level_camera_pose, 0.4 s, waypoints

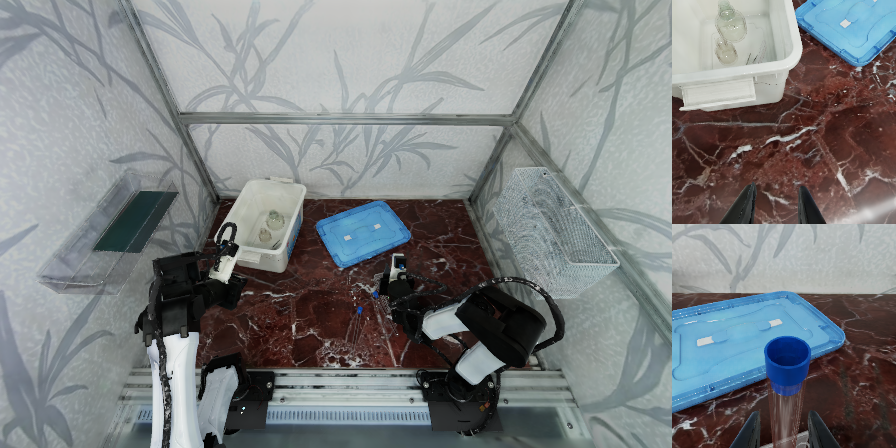R 185 780 468, 1 24 97, 100 -1 0, 29. L -249 632 341, 24 70 67, 94 1 -35, 26. Camera 884, 0 77 64, 100 0 0
R546695367501524597600499500029 L438658335524570567594501465026

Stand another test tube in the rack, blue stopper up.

R546690355499538593600496502030 L438658335524571567594501465026
